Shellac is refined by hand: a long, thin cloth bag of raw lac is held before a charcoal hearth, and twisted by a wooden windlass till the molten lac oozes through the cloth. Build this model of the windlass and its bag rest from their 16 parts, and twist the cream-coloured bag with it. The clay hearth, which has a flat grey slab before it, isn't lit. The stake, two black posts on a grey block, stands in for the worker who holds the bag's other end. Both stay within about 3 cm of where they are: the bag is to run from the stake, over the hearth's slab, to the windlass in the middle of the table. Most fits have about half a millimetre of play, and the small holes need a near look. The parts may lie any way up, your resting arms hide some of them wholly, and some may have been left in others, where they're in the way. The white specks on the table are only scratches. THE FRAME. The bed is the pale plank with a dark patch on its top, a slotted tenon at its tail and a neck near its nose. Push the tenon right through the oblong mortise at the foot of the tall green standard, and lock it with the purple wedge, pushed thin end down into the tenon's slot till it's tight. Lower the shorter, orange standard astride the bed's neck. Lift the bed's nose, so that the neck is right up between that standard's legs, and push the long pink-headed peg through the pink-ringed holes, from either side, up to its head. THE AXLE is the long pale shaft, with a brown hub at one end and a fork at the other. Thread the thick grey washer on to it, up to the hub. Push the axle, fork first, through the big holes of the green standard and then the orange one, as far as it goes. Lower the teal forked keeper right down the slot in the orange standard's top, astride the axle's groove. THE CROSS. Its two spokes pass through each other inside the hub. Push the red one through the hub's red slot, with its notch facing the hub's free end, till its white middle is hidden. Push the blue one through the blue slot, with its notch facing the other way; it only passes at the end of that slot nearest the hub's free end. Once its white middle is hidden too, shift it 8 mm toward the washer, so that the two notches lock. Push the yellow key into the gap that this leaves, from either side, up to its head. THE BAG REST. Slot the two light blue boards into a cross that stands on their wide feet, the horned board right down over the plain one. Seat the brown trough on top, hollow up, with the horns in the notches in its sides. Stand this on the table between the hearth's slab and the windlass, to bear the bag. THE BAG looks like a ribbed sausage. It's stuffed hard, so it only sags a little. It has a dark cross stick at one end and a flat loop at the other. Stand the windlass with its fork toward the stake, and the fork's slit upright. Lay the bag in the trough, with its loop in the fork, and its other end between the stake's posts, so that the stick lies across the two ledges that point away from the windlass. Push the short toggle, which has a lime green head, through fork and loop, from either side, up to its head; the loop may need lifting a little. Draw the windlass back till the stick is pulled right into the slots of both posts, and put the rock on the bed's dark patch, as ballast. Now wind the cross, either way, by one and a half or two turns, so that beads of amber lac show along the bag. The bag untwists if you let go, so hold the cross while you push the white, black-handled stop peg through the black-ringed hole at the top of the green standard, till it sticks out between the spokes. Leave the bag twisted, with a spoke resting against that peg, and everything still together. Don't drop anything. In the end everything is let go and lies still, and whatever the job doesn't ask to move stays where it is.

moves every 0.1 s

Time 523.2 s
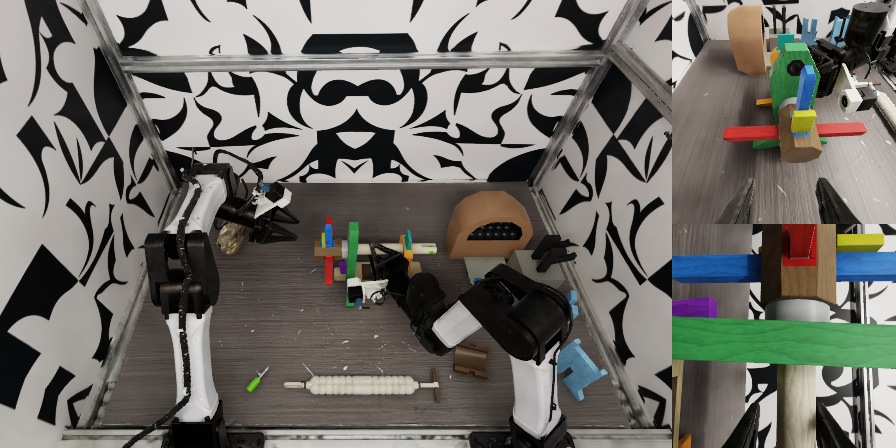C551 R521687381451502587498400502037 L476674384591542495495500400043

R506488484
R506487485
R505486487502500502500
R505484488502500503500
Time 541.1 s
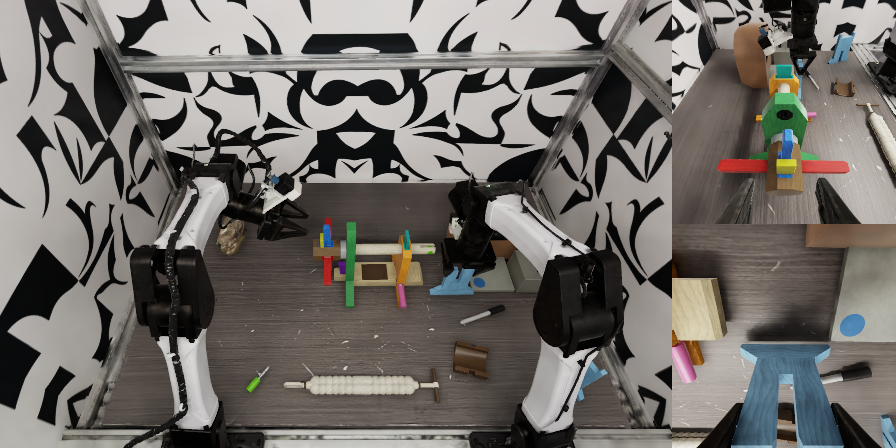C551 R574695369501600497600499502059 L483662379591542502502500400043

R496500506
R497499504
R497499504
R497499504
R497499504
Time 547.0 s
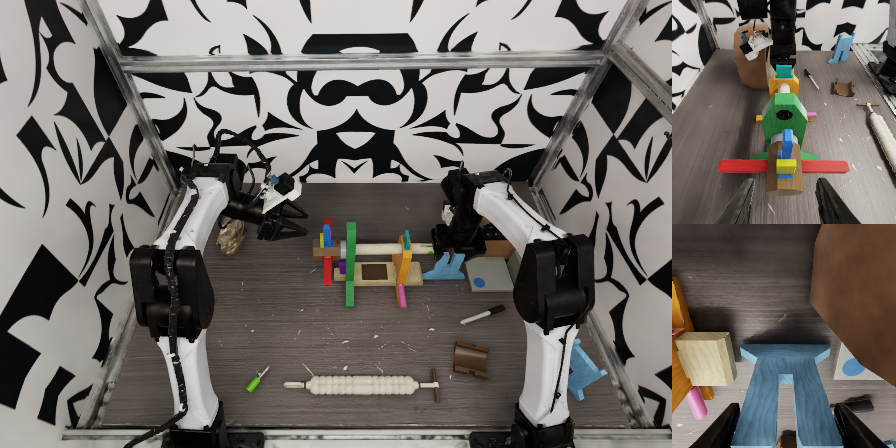C551 R572699381500600499600500501066 L483662379591542502502500400043

R501496499
R501492498
R500482496
R498472494
R498463495
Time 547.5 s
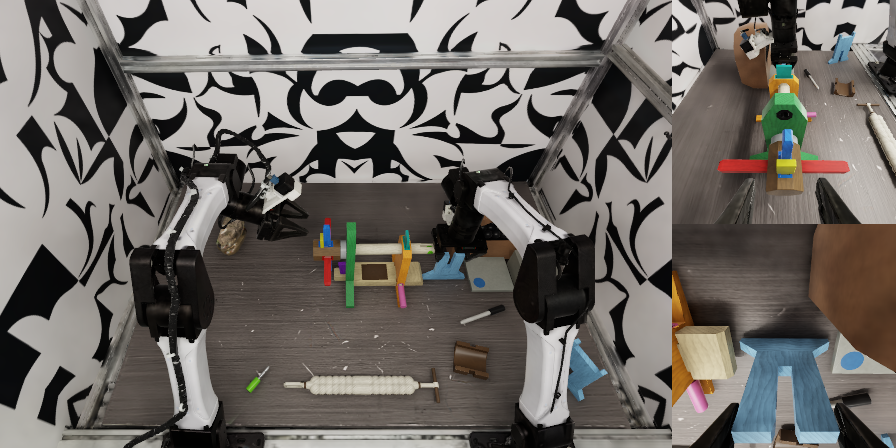C551 R572696380500600497600500501066 L483662379591542502502500400043

R498458495
R499467494
R500477493
R500485493
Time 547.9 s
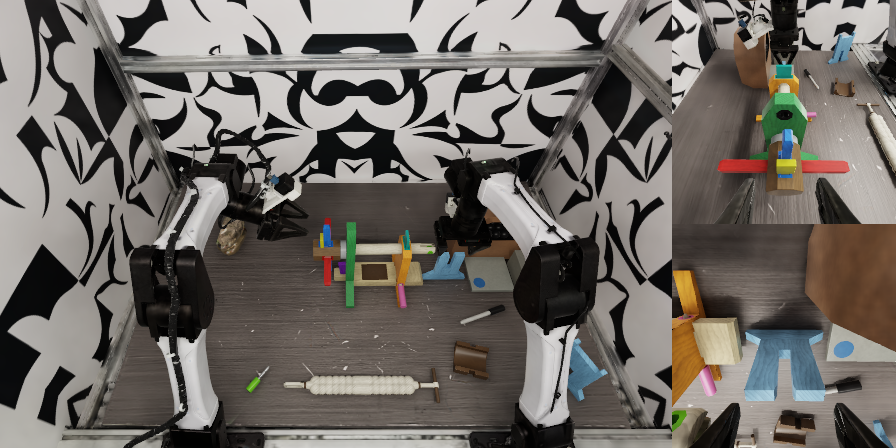C551 R572690380500600497600500501066 L483662379591542502502500400043

R499486496
R499486498
R499486499
R499486500503500501500
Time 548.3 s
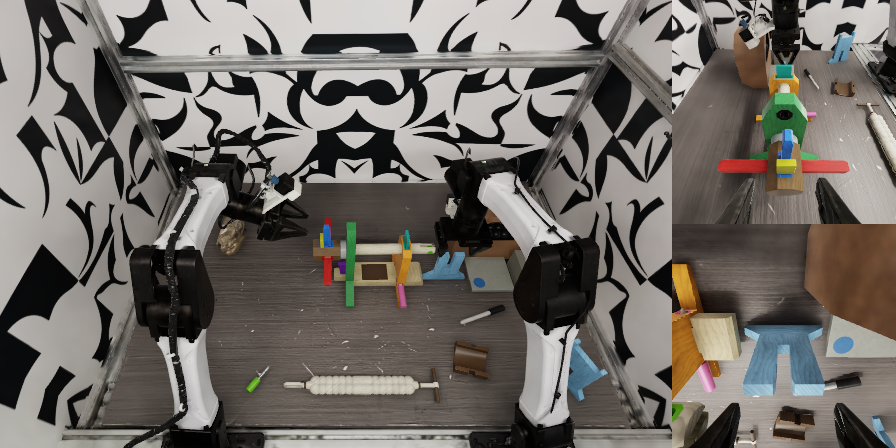C551 R572690379500600496600500501066 L483662379591542502502500400043

R498487501503500501500
R499491500
R499497500
hold
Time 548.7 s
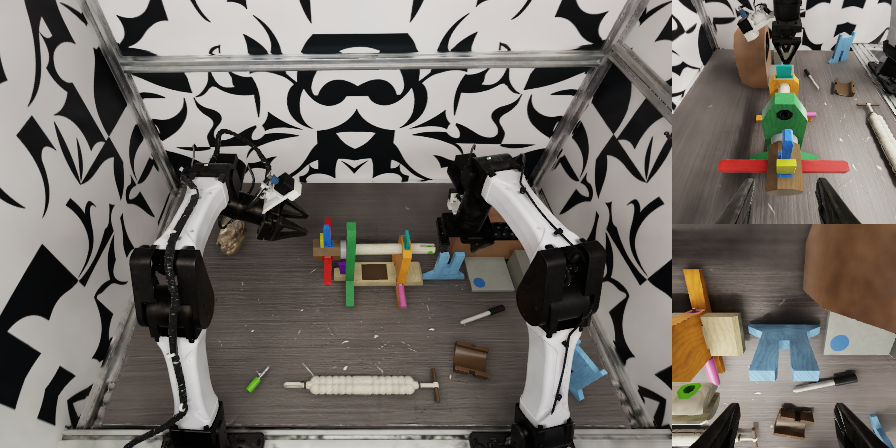C551 R572686379500600499600500501066 L483662379591542502502500400043

R499503500
R499503500
R500503500
R500503500
R500503500
R500503500
R500503500
R500503500
R502492500
R504481499
R514480489501498500494
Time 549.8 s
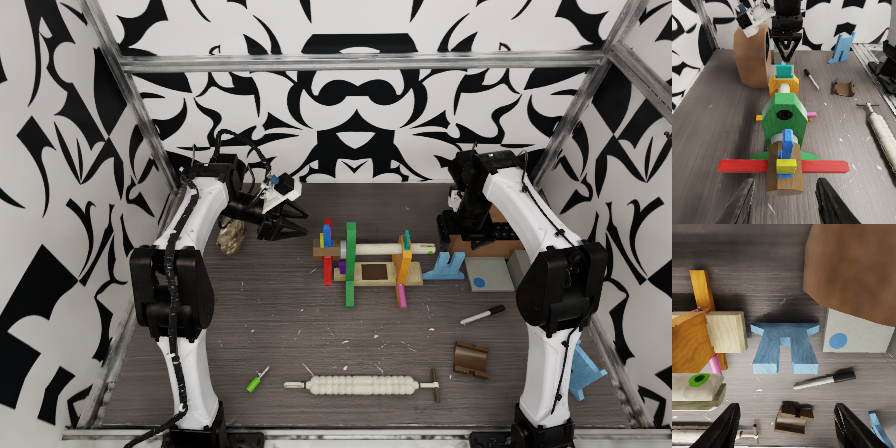C551 R572683379499600501600501501065 L483662379591542502502500400043

R523488477501496500494
R531497466500494500500
R534494468504493501494
R532493474508491501494
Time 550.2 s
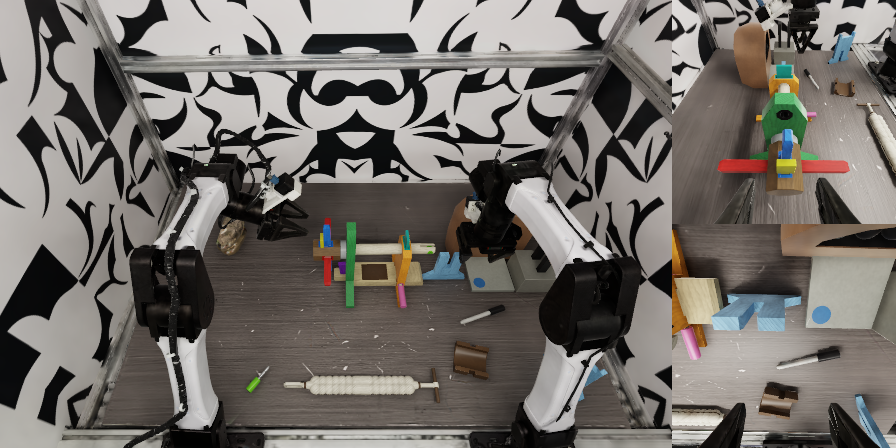C551 R581682368500600498600500504056 L483662379591542502502500400043

R530497475508490501500
R520499485506491501500
R520500485506491501494
R522502482506490502494
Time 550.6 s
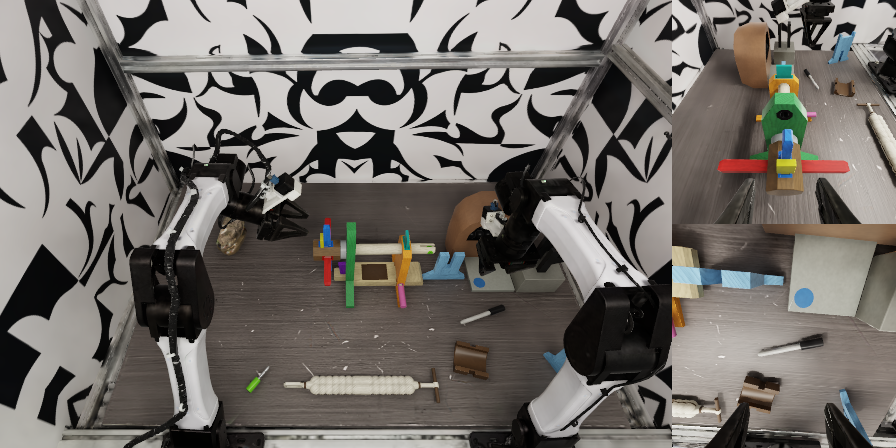C551 R589682360499600503600500510051 L483662379591542502502500400043

R528503474506490502500
R521499482506492502500
R519498483506490501493
R521501481506489501493
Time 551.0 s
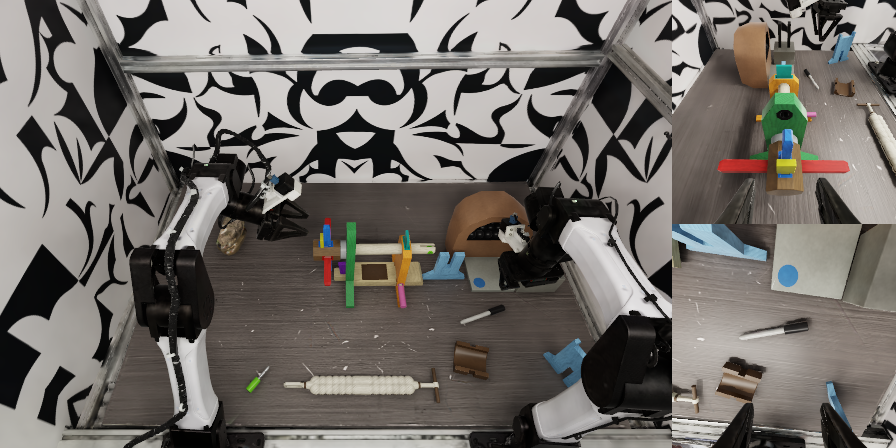C551 R597682352498600507599501515045 L483662379591542502502500400043

R526504473505489502500
R520501480504491501500
R518500481505490501494
R519502479504489502494
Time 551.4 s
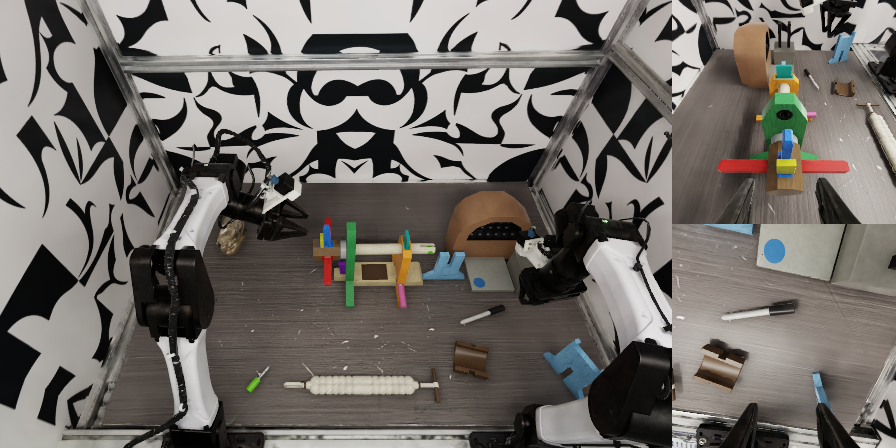C551 R605682344497599510598501520039 L483662379591542502502500400043

R526505471504489502500
R519502479504490502500
R516502479504488502500
R517503477504487502500
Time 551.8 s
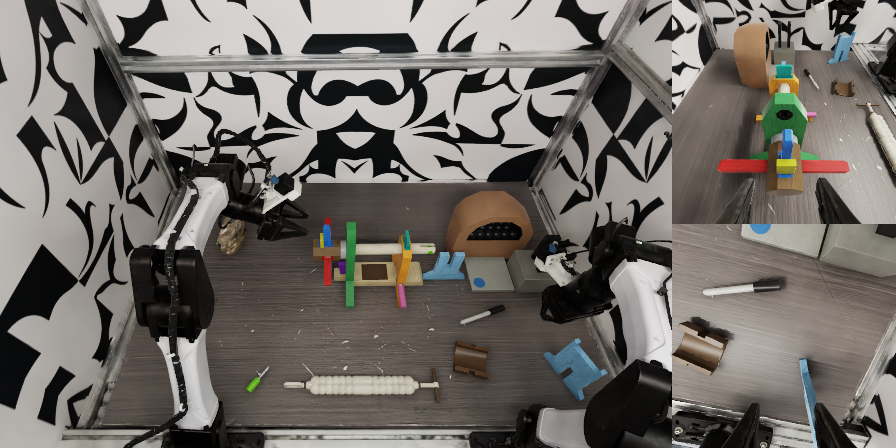C551 R613683336496599513597501524038 L483662379591542502502500400043

R522505471504488502500
R516503478504489502500
R511502483504488502500
R509502486503489502500
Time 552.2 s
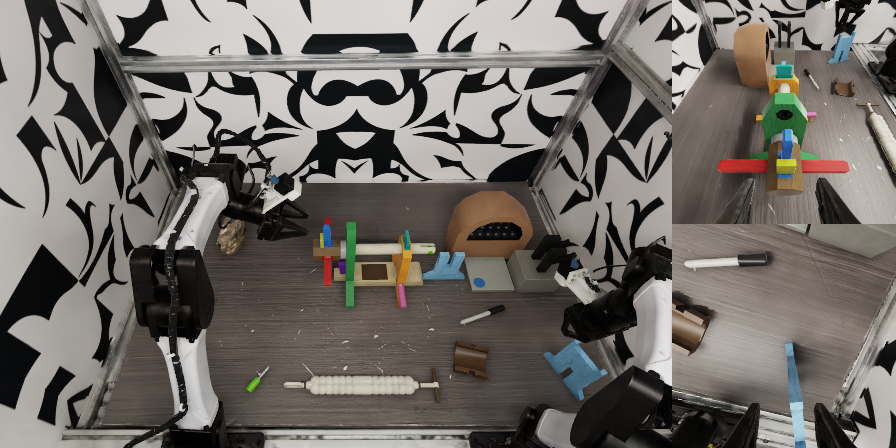C551 R621683329496599516596499529038 L483662379591542502502500400043

R508503484503490503500
R506503485502491502500
R503503488502492503500
R500502491502492503500
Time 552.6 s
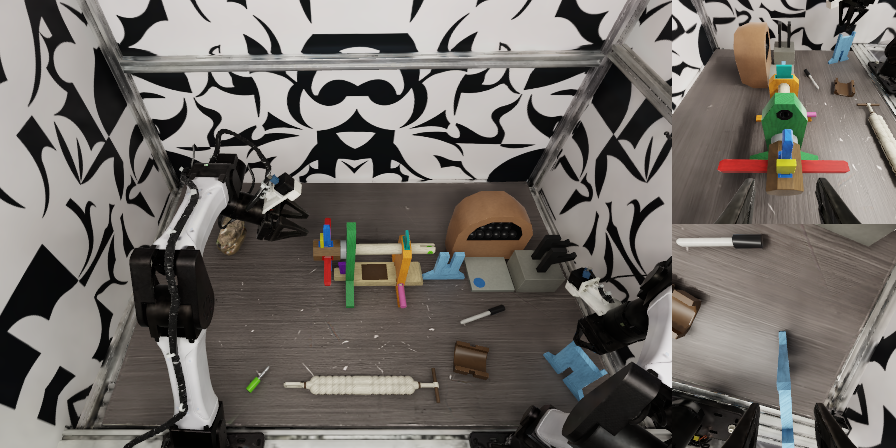C551 R625684324495598517594499533038 L483662379591542502502500400043

R500502492502494503500
R499502492502494503500
R499503492502495503500
R500503492502495503500
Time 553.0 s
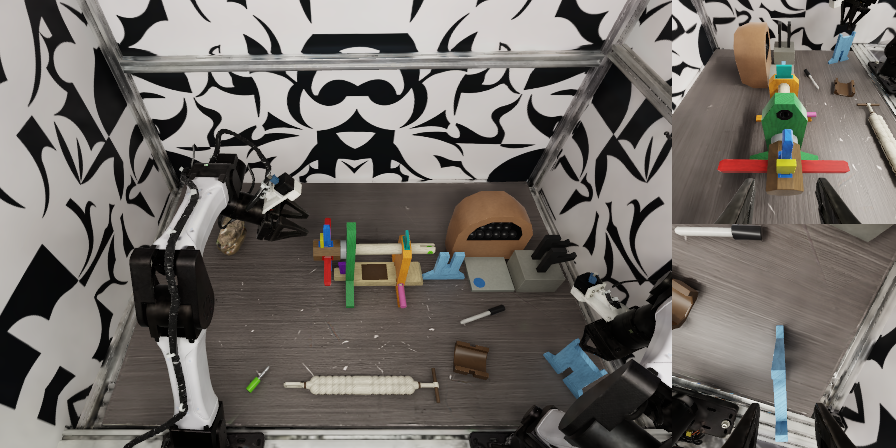C551 R627684322494598518593499536038 L483662379591542502502500400043

R498502494501496503500
R496501497501496503500
R494501499501497503500
R494501499501497503500
